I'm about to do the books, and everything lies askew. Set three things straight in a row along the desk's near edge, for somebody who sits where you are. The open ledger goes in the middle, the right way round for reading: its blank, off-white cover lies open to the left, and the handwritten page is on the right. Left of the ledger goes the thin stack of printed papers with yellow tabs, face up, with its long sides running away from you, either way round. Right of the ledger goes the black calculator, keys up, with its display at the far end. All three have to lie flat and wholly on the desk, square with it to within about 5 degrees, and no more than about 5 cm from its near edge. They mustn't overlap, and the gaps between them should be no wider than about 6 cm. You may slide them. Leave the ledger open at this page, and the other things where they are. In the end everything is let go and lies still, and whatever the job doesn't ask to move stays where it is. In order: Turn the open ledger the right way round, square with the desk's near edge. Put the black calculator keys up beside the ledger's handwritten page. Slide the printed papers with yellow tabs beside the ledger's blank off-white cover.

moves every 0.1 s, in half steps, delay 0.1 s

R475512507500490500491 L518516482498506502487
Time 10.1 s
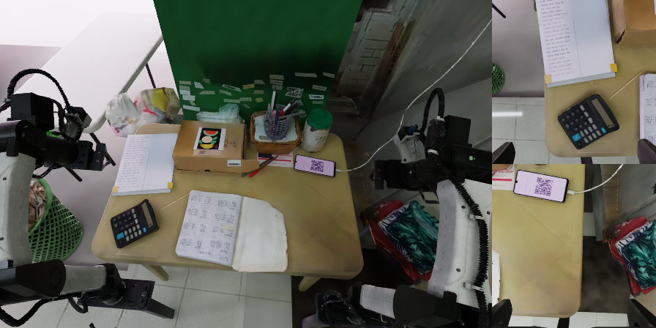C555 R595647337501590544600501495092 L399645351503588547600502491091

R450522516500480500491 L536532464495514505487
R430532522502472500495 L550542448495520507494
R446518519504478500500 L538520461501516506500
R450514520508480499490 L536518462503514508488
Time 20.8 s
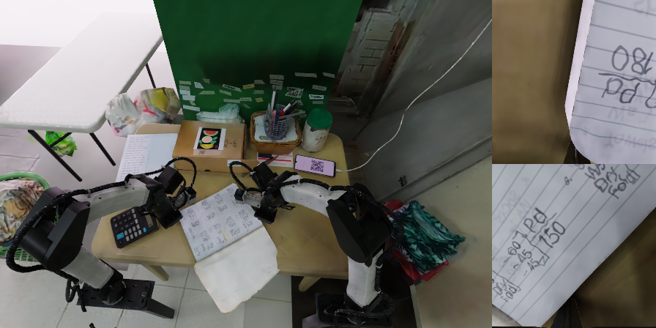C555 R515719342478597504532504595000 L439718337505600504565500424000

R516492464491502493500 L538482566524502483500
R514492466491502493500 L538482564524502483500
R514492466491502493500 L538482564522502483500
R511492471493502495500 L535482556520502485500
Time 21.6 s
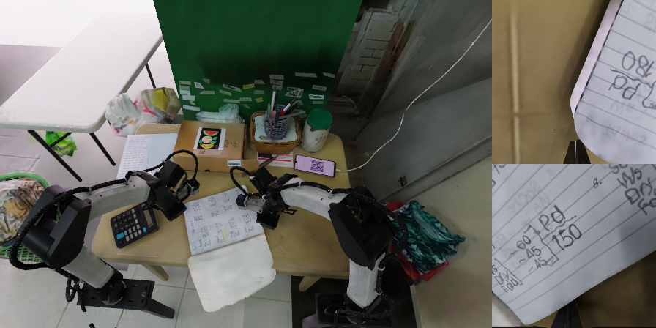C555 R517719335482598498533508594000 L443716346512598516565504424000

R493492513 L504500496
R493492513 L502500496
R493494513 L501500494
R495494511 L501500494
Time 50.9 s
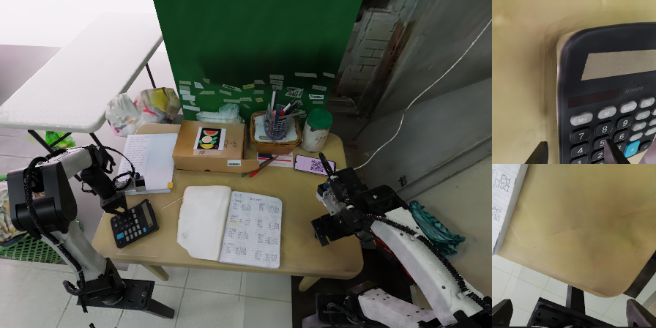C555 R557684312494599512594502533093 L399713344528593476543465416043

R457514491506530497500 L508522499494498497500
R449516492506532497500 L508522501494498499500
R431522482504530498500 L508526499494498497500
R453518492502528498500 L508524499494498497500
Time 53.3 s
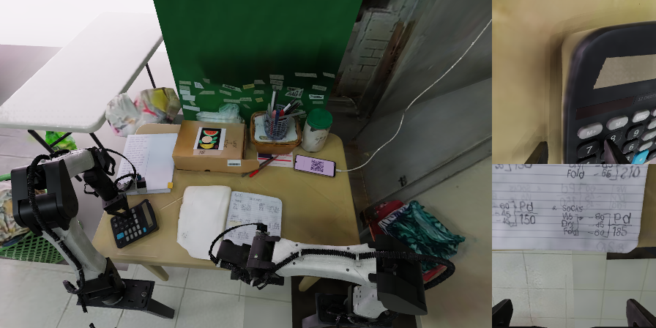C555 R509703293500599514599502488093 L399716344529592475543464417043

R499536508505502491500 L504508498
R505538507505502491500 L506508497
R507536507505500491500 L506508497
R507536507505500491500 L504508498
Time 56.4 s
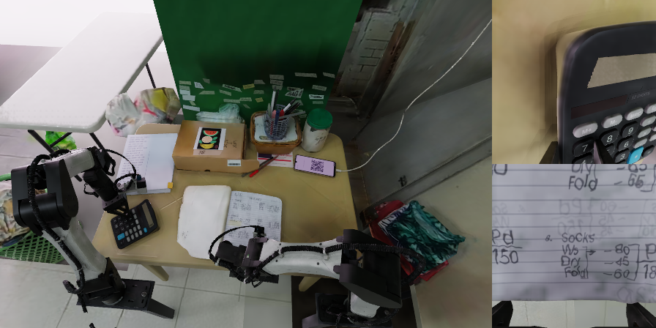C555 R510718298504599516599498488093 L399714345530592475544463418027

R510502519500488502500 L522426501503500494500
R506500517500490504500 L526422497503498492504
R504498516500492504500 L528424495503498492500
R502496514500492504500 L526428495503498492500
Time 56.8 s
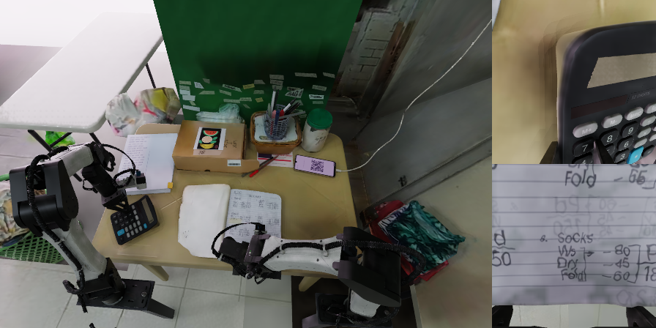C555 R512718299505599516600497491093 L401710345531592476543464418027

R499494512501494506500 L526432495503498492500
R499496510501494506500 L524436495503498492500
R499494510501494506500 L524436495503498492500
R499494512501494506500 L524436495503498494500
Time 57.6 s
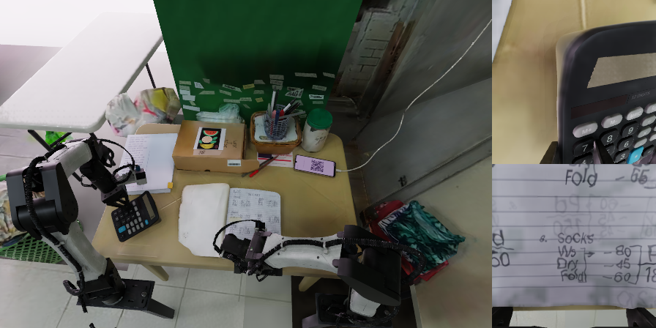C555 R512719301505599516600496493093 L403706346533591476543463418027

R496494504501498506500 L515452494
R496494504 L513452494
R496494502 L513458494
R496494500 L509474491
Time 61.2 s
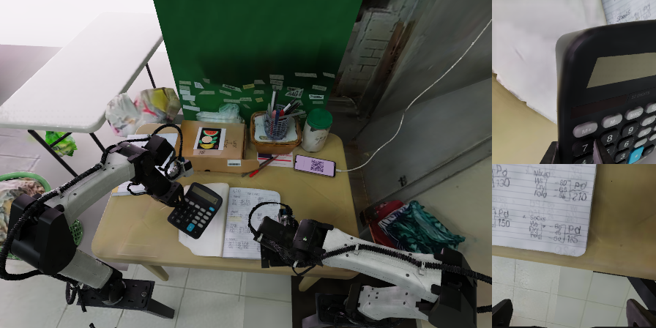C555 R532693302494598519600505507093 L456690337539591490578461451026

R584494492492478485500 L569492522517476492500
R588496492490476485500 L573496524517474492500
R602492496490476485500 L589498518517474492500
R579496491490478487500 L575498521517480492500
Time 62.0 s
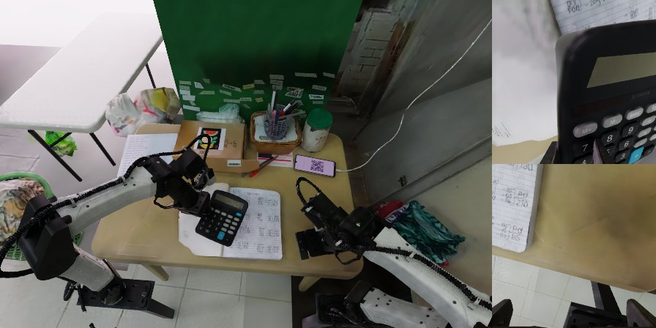C555 R555686308495598519598502519093 L476692329538592493585462463026

R558492499489470493500 L591494534518478486500
R559488509489470495500 L599486539520476484500
R571478522494472499500 L617484534522476483500
R548480514494472499500 L601484532522482481500
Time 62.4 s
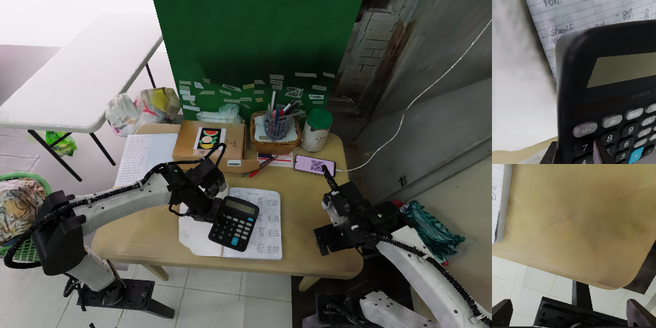C555 R568683311496598518597499525093 L485694326537593494588463469026

R542482517494468499500 L601484534520480482500
R545484523490468501500 L605484534520476482500
R561480535492472501500 L621486532520476482500
R541486525494474503500 L604484528520480480500
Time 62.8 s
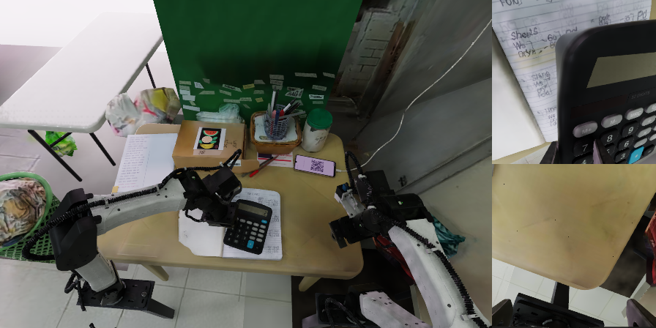C555 R579680317497598517594498533093 L498696322537593497590463475026

R537486526494470503500 L604482528520480480500
R542484529493472505500 L608482529518478480500
R559480541495476505500 L624482528520476480500
R540488530495478505500 L606484526518480480500
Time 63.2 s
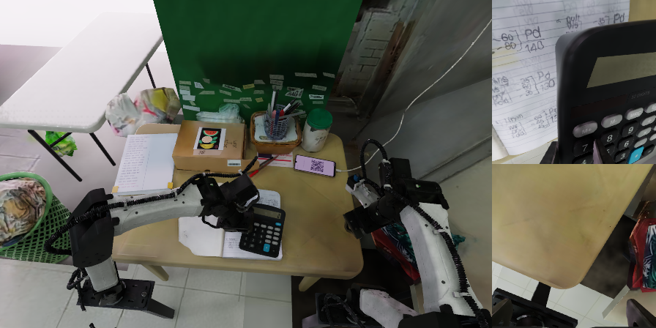C555 R587677322496598517592497540093 L507696320537593499591463480026

R537488526495476507500 L601486522518480480500
R542486529495474507500 L604486526518478480500
R559480539495478507500 L616488525518478480500
R540490528493480507500 L597488523518482480500
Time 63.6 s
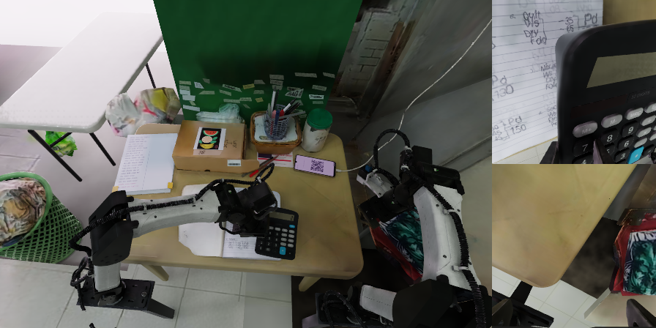C555 R596673328495598517588496547093 L518698318538592501592463486026

R535492526493478509500 L589494520516484482500
R540490528493478509500 L587498524516484482500
R555484538493480509500 L600502524518484482500
R537492526493484509500 L581502523516486484500
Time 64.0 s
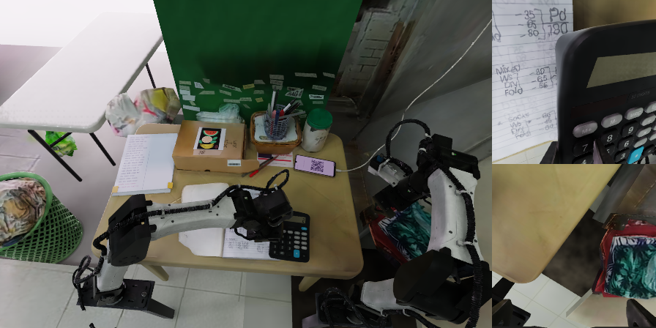C555 R607670336495598517584494554093 L528701315538592503592462490026

R511504509491486511500 L579514521516488486500
R491510493489490511500 L581524523516488486500
R487510491491494511500 L574518528516490486500
R489510495493496511500 L567524522517492488500
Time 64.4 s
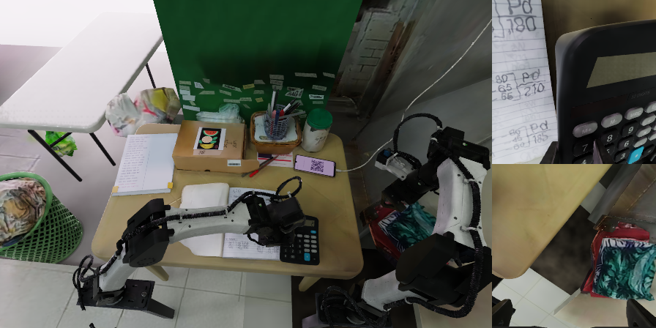C555 R608669336494598516581495558093 L534706314537593504593463491026

R490510497493498511500 L563518523516492486500
R490510497493500511500 L567514524518492484500
R494508497493500509500 L559510525518494484500
R496504498497500506500 L554508528518494486500
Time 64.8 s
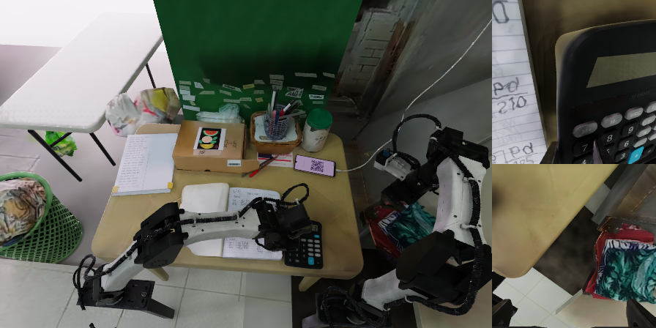C555 R607670336491599514581499559093 L537712313535594504593465492026

L550506532516494486500
L548504533516494484500
L542504531516494486500
L536510530517494488500
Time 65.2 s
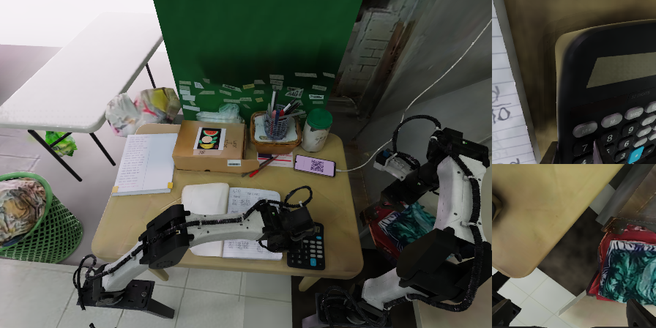C555 R607670336489599513581501559093 L539713313535593504593465492026

L538514530517494488500
L536520530515494490500
L536522530515494490500
L532522528515494490500
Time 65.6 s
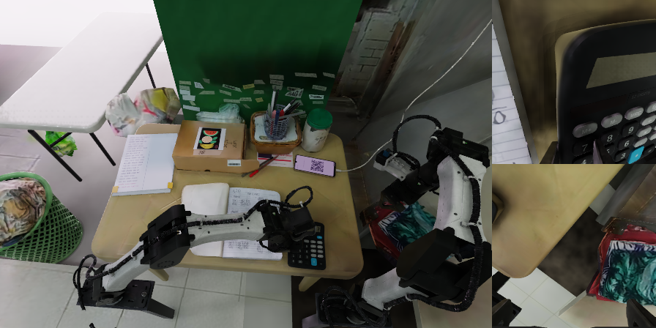C555 R607670336489599513581501559093 L540713313536593505593464491026

L527520527515494492500
L527520527515494492500
L527520527515494492500
L527520527513494492500
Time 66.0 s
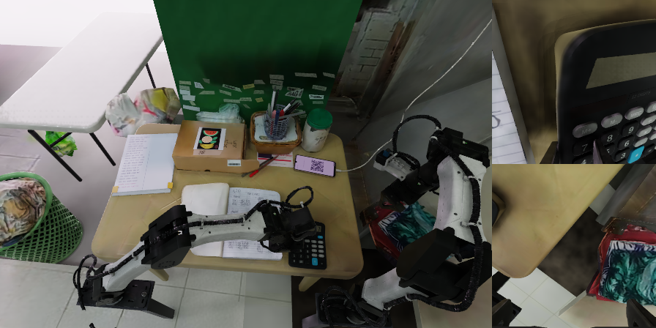C555 R607670336489599513581501559093 L540714313536593505593464491026

L527518527513494492500
L523516525511494493500
L515510520509496495500
L510508515507496495500
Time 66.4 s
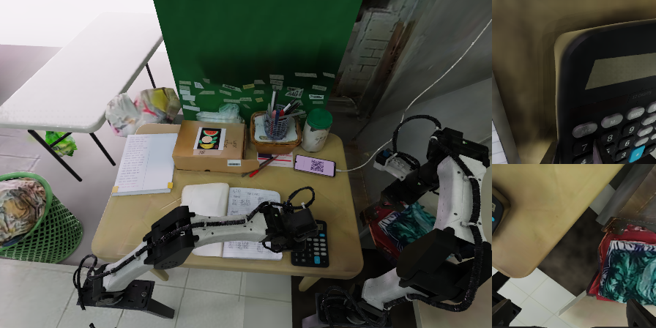C555 R607670336489599513581501559093 L543715315538592508592463491026

L508508513506498497500
L505508509
L501508506
L498508502
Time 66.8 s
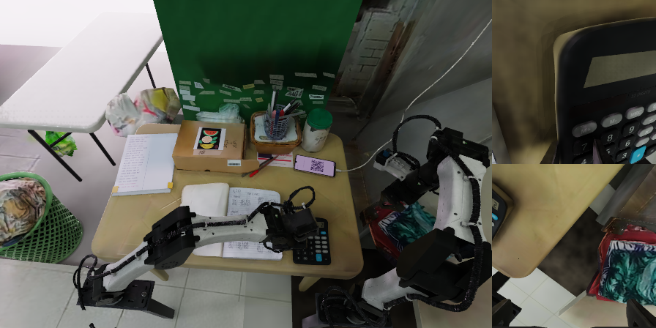C555 R607670336489599513581501559093 L544715316540591511592461491026

L498508500
L498508498
L498508498
L496508498
L496508500
L496508498
L498506498
L498508498
L498506498500500502514
L498506498500500502512
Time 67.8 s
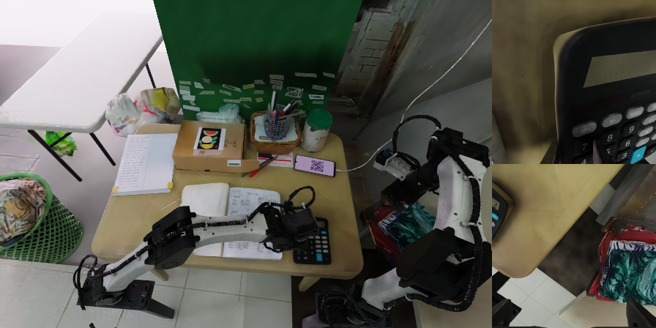C555 R607670336489599513581501559093 L545715317540591512592461491034

L496506496498502502507
L494502497
L491502495
L493502493
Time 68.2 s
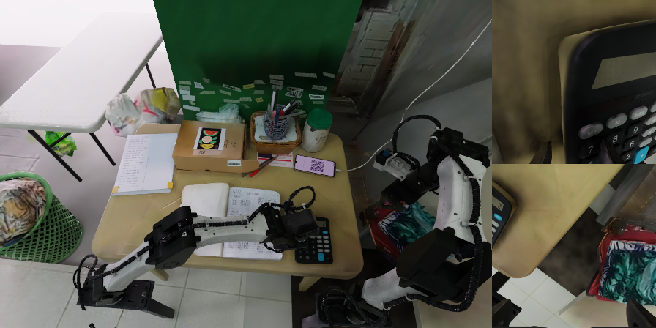C555 R607670336489599513581501559093 L545716317540591513592461491038

L493502493
L493502493
L493502493
L493502493
L493488493
L493476493
L495454495
L495436495498502500500
L495404495499500492500
L496376496500500484500
L481350506502500480500
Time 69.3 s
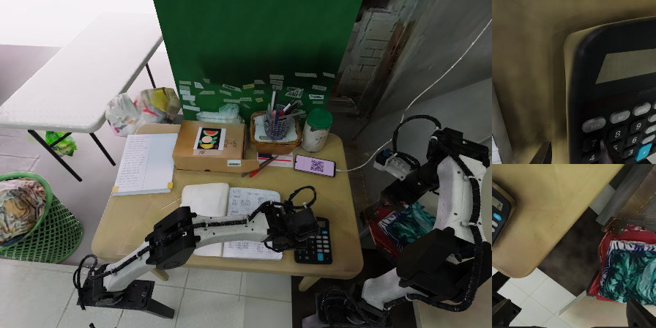C555 R607670336489599513581501559093 L542714316536593511593465491038

L483352508502500480500
L472336517503498475500
L453362530506496479507
L428390539507496487507
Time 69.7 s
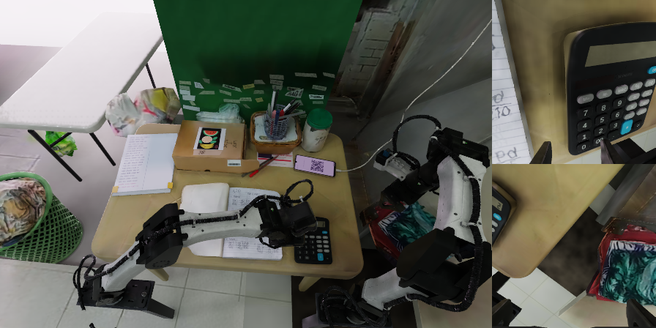C555 R607670336489599513581501559093 L536703318538592512593463492042

L421406544509496489500
L452414536508498485500
L456414533510500485505
L454414536514500482505
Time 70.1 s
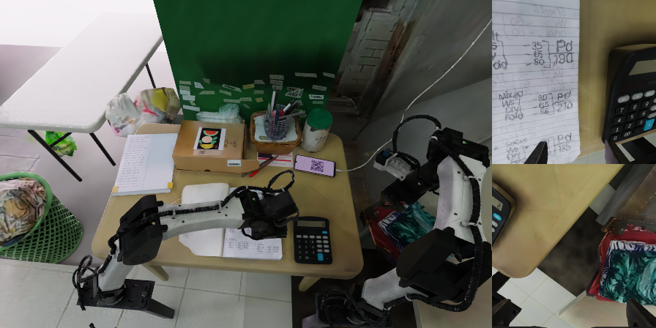C555 R607670336489599513581501559093 L525703322533594512594467494046

L438414542514500484500
L461408541516498480500
L465406548518498478506
L457412547518498480506
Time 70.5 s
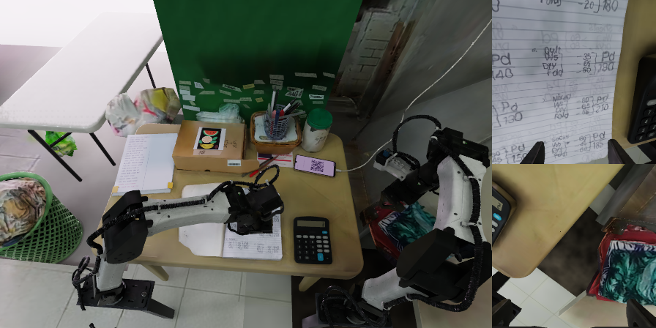C555 R607670336489599513581501559093 L513701326530594514595471494053

L439420549518498484500
L459418545518498482500
L459418547520498482505
L455422546520498484505
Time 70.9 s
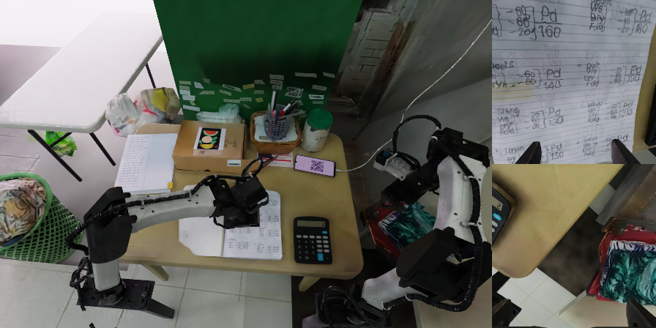C555 R607670336489599513581501559093 L503700330528595515596473494057

L436426552520498485500
L455424548520498484500
L455424548522498483506
L451428546522500485506
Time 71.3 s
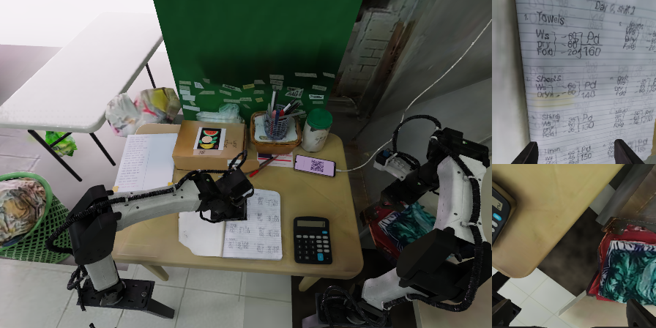C555 R607670336489599514581501559093 L494699335526595518596474495061

L433432550523498489500
L453430546521498487500
L453430546523498487505
L445434543521500489505
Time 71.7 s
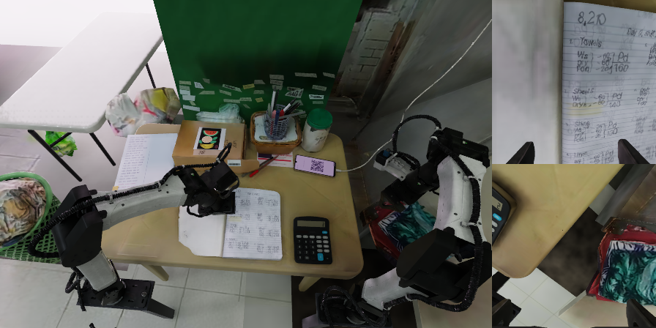C555 R607670336489598514581501559093 L483698340524595520597476495067

L427438549521498491500
L447436543521498489500
L448438538521500491505
L442442537521502491505
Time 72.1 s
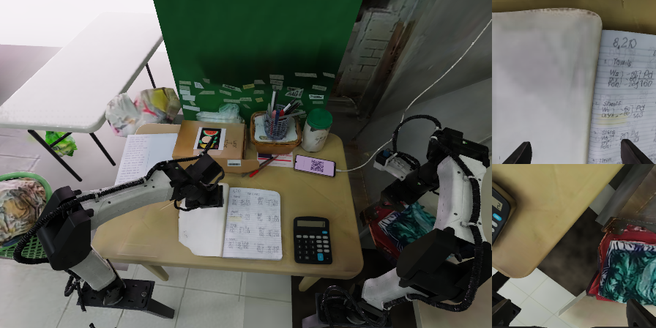C555 R607670336489598514581501559093 L473697345522595523598478496072

L425442545521500493500
L444442539521498491500
L450440536521500491506
L446444537521502493506
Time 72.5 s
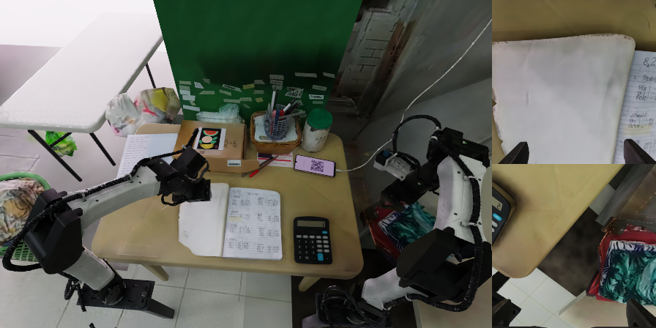C555 R607670336489598514581501559093 L462697351519595526598481497077

L429446545522500495500
L444446537521500493500
L450446536521502493505
L448446538522504495505
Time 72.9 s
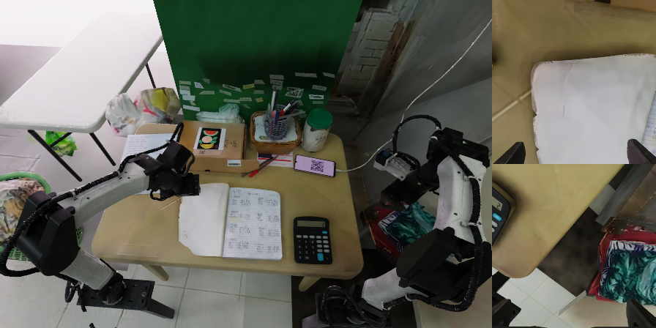C555 R607670336489599514581501559093 L453697355516594528599483498081

L433446550524502495500
L448446540523502493500
L455448544524504495500
L458446551526504495500
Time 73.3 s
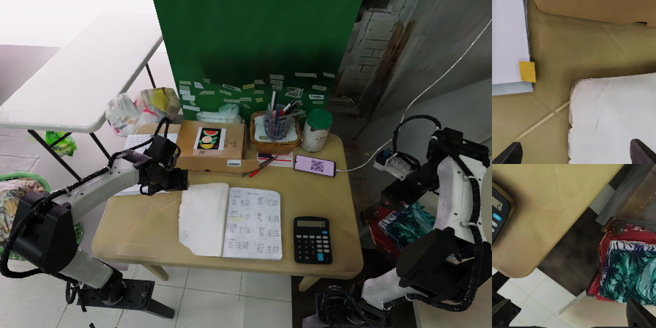C555 R607670336489599514581501559093 L442697360512595530599487499083

L445446565528502495500
L459446559527502493500
L466450567528504495507
L469454576528504495507
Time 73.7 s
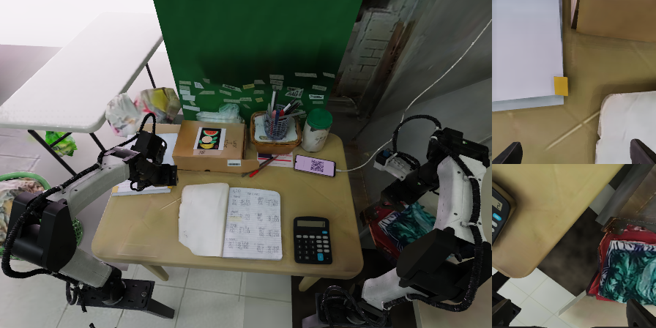C555 R607670336489599514581501559093 L433697365510594533599489500086

L456454590528502497500
L469448580530502494500
L474442588532504496500
L475444594532504496500
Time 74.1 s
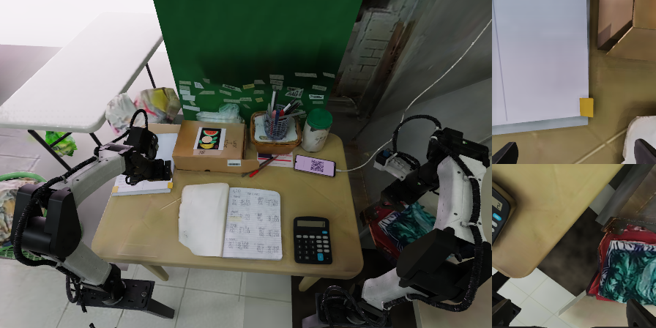C555 R607670336489599514581501559093 L425699372508594534600492500089

L465448609532502498500
L472448590530500496500
L477446591532500498500
L478444599532502498500
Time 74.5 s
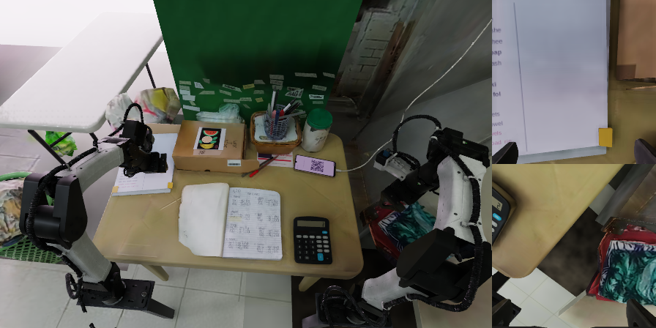C555 R607670336489599514581501559093 L419701383506593537600494500089

L469446616534500500500
L475446598532500498500
L477446595530500500500
L480444603530500500500
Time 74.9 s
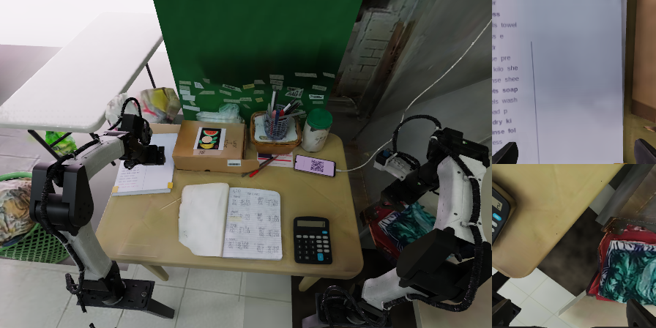C555 R607670336489599514581501559093 L415703392504592539600495501089

L476446622532498502500
L477446595530498500500
L475448594530498500500
L476446602530498502500
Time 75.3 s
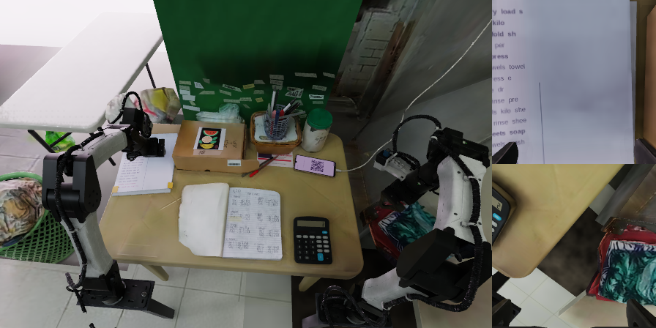C555 R607670336489599514581501559093 L413706402503591542600496501089

L472446622533496504500
L477444597530496502500
L475444594529496503500
L470442600529496505500
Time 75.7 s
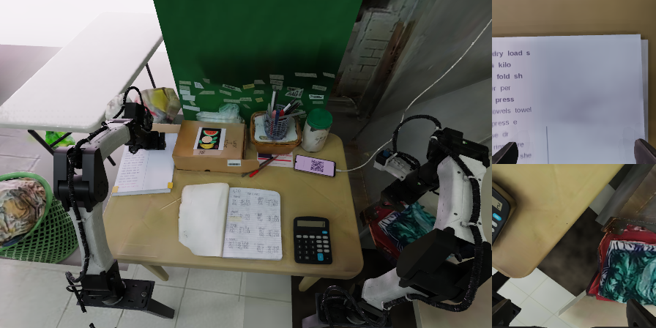C555 R607670336489599514581501559093 L411708414503589545600497501089

L464444619531494506500
L468448586525494505500
L469458576521496506500
L471456574521496506500
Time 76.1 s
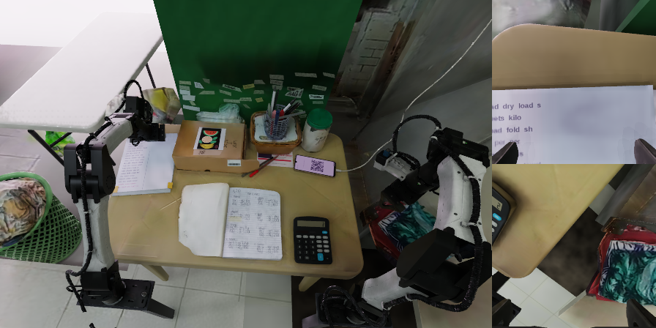C555 R607670336489599514581501559093 L408710428501586551600498502089

L471456580521496506500
L472458566519496506500
L475464547515496504500
L480464537515496504500
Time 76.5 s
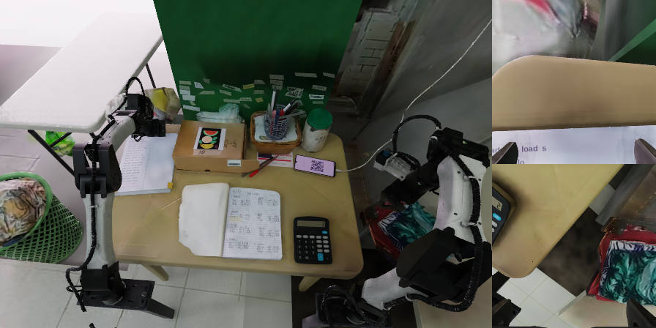C555 R607670336489599514581501559093 L406713436499584554600500502089

L482462532514496502500
L484460532514496502500
L484456534516496502500
L484452534516496502500
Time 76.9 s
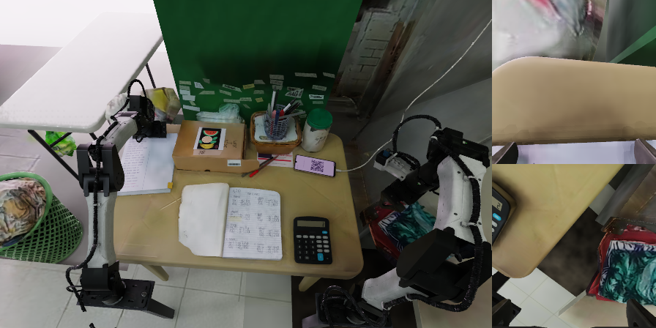C555 R607670336489599514581501559093 L406717437499585553600500502089

L482452534516496502500
L482456536516496502500
L483454530516496502500
L483450526514496502500
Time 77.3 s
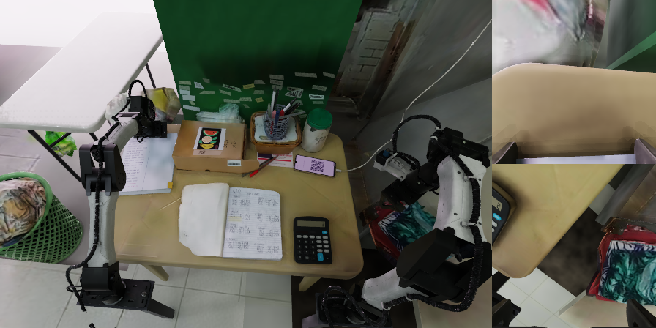C555 R607670336489599514581501559093 L406718438499584554600500502089

L485450524514496502500
L485450524514496502500
L484450522514496500500
L484450522514496500500
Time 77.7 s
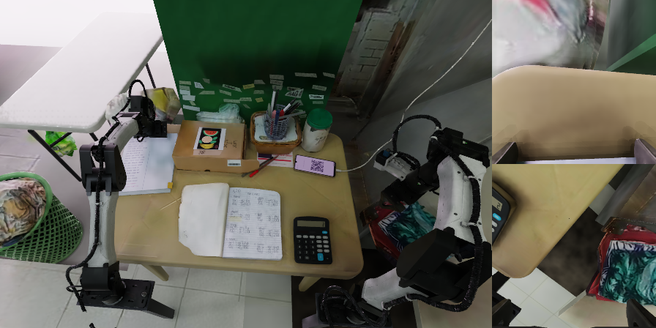C555 R607670336489599514581501559093 L405718439498584554600501502089

L486452522514496500500
L490456519512496501500
L496464515510498501500
L499470512508500501500
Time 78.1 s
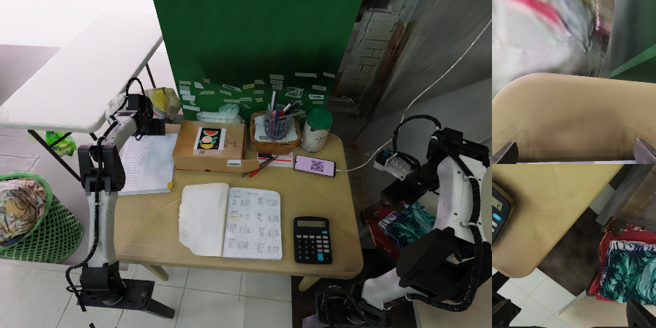C555 R607670336489599514581501559093 L403715440497583556600501503089

L501476508508500499500
L501476508506500499500
L503478506506500499500
L502480504
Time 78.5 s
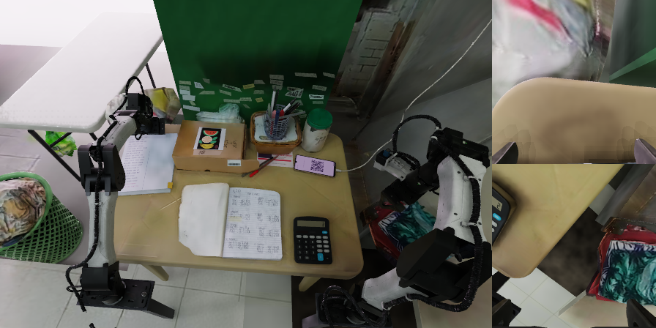C555 R607670336489599514581501559093 L403715441497582557600501503089

L502480504
L502482504
L502484502
L502488502
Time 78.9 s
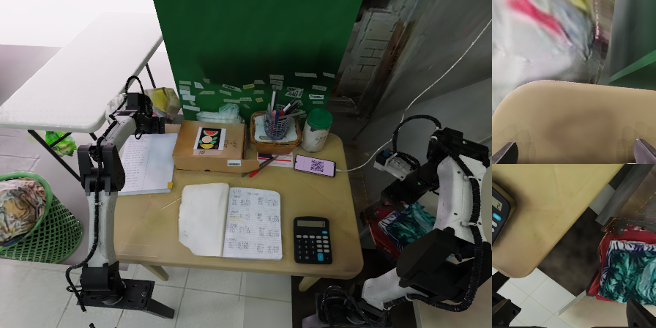C555 R607670336489599514581501559093 L403713441497581558600501504089

L502492500
hold
hold
L502506498
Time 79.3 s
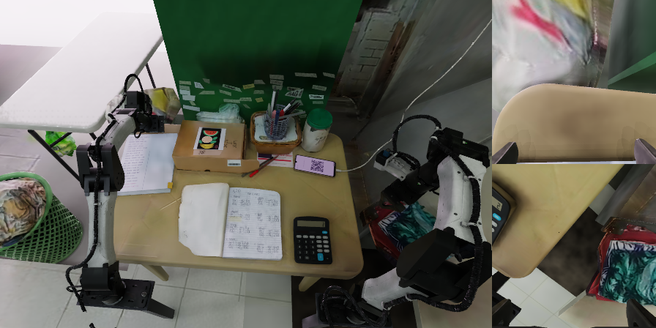C555 R607670336489599514581501559093 L403711442497581559600501504089

L502506498
L502506498
L502506498
L502506498
L502506498
L502506498
L502526500
L500544502
L500552500
L500558500
